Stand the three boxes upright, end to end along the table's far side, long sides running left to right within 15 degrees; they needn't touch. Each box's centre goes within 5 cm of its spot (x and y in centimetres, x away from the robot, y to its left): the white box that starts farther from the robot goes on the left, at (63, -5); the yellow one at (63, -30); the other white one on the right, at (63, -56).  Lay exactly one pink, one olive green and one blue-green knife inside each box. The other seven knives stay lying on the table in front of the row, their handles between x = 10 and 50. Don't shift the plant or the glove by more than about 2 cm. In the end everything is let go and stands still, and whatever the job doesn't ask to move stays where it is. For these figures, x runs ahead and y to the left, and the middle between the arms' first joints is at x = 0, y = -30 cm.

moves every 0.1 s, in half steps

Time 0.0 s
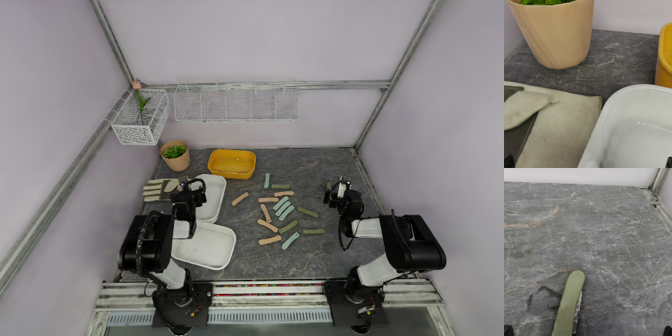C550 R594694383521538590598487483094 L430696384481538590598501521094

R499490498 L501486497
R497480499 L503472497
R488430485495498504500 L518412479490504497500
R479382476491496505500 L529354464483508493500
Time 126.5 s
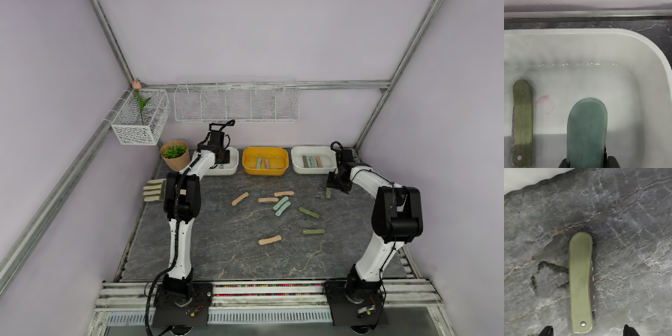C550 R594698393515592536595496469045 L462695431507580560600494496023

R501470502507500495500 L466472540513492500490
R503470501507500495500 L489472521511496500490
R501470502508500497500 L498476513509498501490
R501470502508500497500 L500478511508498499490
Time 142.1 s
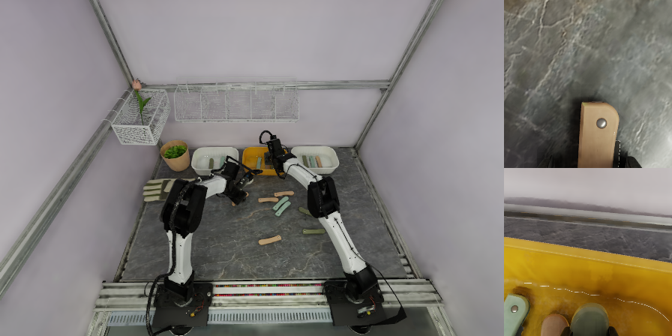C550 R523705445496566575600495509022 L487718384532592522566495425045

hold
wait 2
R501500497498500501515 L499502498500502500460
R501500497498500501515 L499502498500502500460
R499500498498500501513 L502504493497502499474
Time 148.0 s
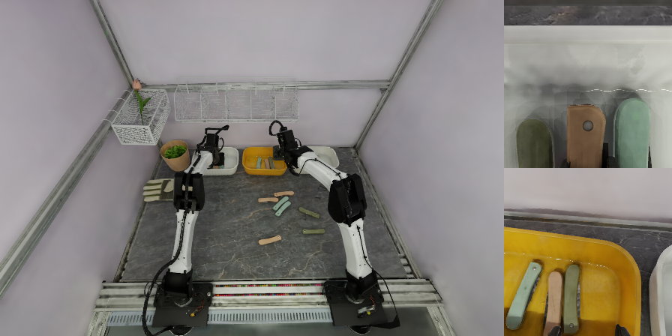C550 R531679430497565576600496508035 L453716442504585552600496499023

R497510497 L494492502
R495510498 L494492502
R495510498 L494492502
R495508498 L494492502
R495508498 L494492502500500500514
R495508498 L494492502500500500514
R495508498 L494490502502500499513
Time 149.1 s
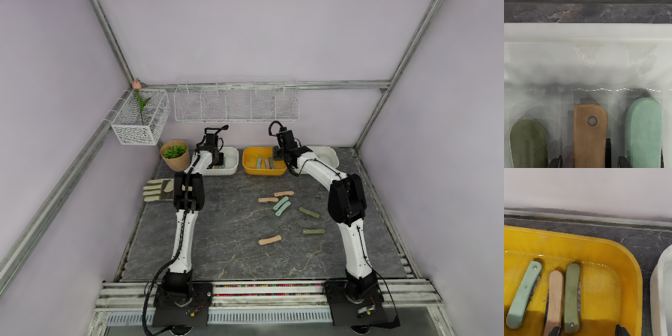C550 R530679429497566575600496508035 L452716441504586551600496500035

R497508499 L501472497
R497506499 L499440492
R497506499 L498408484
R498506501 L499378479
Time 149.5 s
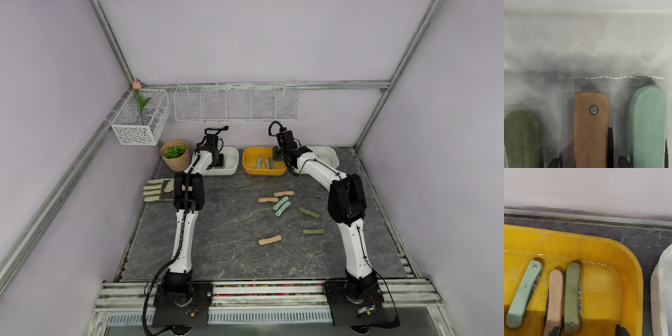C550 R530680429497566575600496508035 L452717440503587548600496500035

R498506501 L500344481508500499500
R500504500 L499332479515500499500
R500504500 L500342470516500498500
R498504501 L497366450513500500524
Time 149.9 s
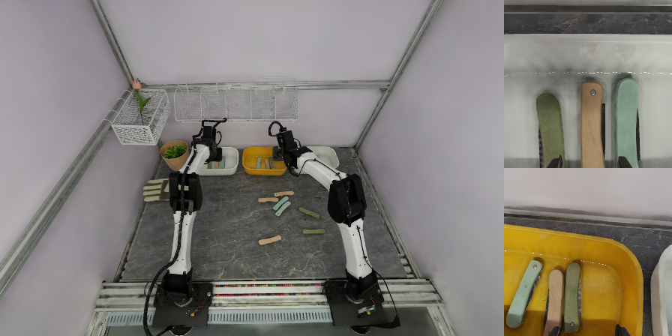C550 R530680429497566575600496508035 L452701435504587549600496500041

R500504500 L497390437508500499524
R500504500 L498408441508500499513
R498504501 L497414450509500501500
R498506501 L499422468511500500500
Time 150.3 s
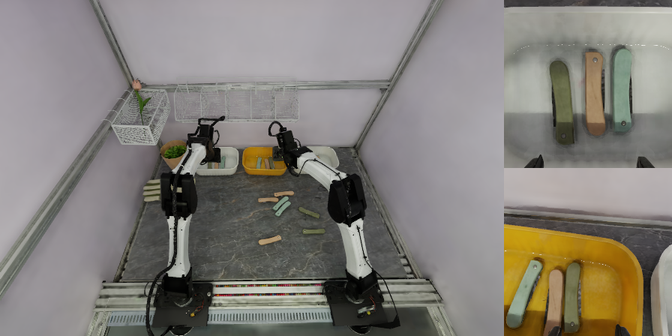C550 R530680429497566575600496508035 L451693426504588547600496500059

R498504501 L500430481513500500500
R500504500 L500444489511500500500
R500504500 L501452491511500500500
R498504501 L501452496511500500500
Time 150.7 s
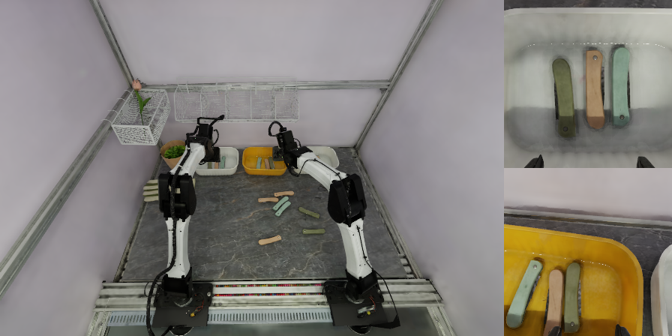C550 R530680429497566575600496508035 L451691425504588548600496500059

R500504500 L501452496511500500500
R498504501 L501448497513500500500
R500504500 L501448497513500500500
R500504500 L501448497513500500500
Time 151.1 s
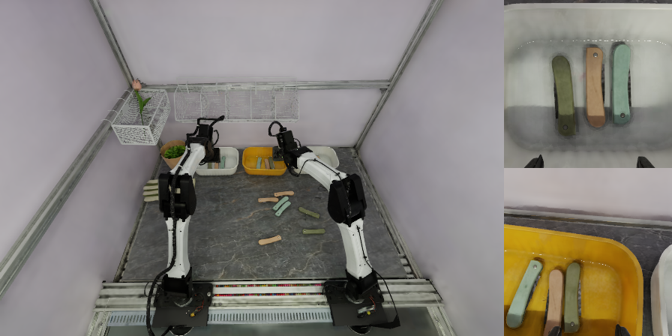C550 R530680429497566575600496508035 L451692425504588547600496500059

R498504501 L501446497513500500500
R500504500 L502446499513500500500
R500504500 L501448502513500500500
R500504500 L501456502511500500500
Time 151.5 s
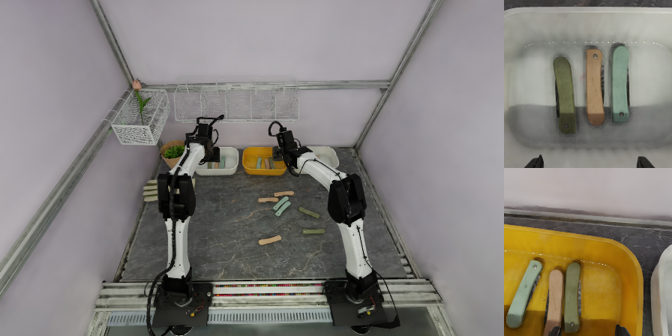C550 R530680429497566575600496508035 L451690424504588548600496500059

R500504500 L501460502511500500500
R500504500 L501460502511500500500
R498504501 L501460502511500500500
R500504500 L501460502511500500500
R500504500 L501460502509500501500
R498504501 L501464502508500499500
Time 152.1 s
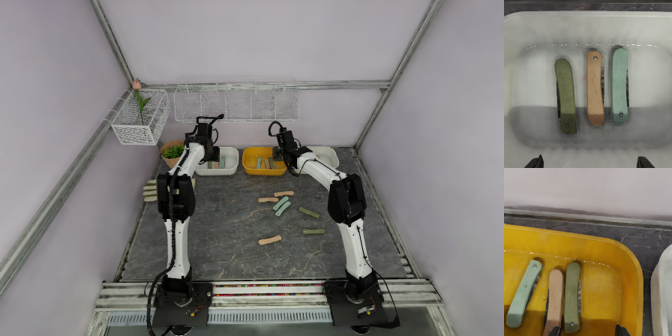C550 R530680429497566575600496508035 L451689424503587549600496500059

R500504500 L501470502508500499500
L503472501506500500500
L503472501506500500500
L503472501506500500500
L501472502506500500500
L503472501506500500500
L503474501506500500500
L503476501506500500500
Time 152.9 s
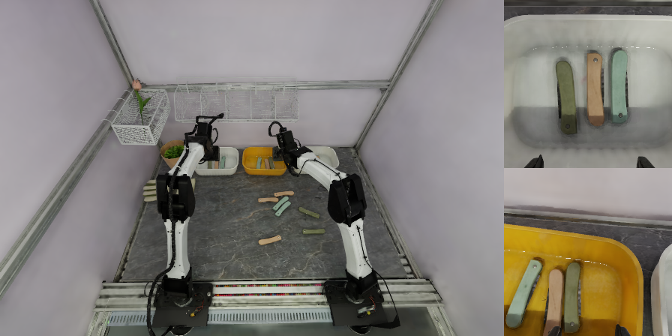C550 R530680429497566575600496508035 L451688424503587550600496500059

L501480502
L503482501
L503484501
L503484501
L503484501
L503484501
L503484501
L503484501
L503484501
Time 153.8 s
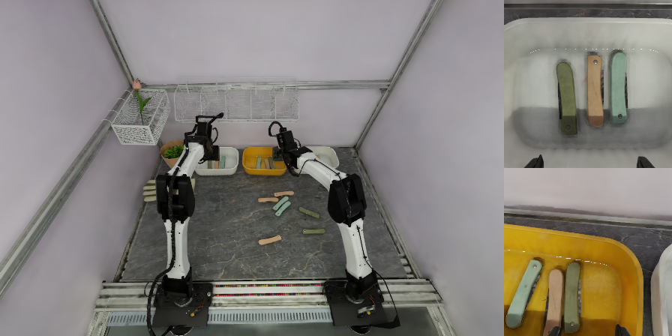C550 R530680429497566575600496508035 L451687425503586551600496500059

L503486501
L503488501
L503494501
hold
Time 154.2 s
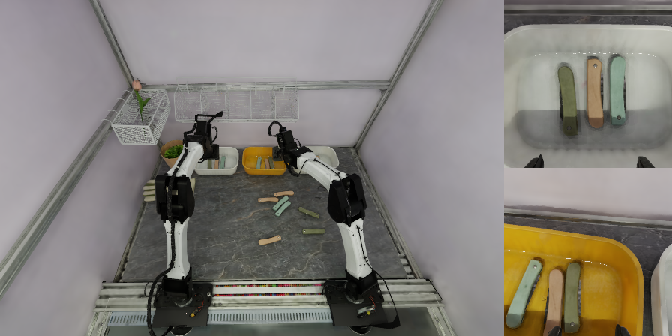C550 R530680429497566575600496508035 L451685425503585552600496500059

hold
hold
hold
hold
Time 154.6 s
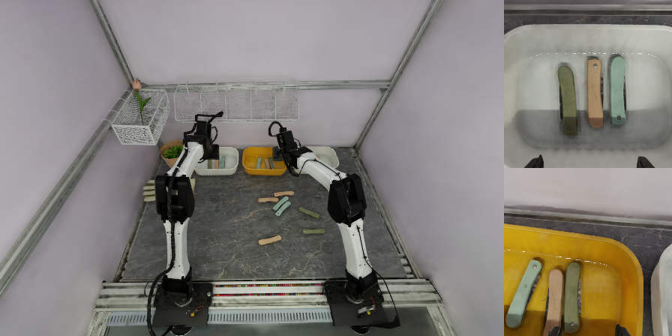C550 R530680429497566575600496508035 L451685425503585552600496500059

done
